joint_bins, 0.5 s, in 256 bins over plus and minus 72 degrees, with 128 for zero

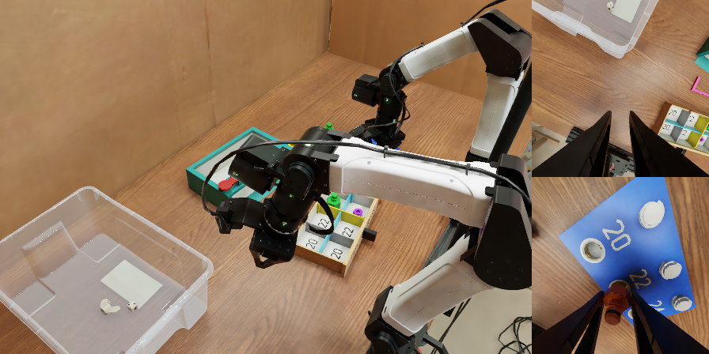R joints -3 96 54 -49 0 -62, 270 -263 44, -2 0 -100, 86 -52 -2, 34. L joints 10 69 63 -68 -5 -17, 238 305 193, 26 12 -96, 46 -89 1, 24. Camera -44 666 779, 46 -60 -66, -79 -61 0

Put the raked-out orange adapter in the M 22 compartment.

128 128 128 128 128 128 0 128 128 128 128 128 128 67
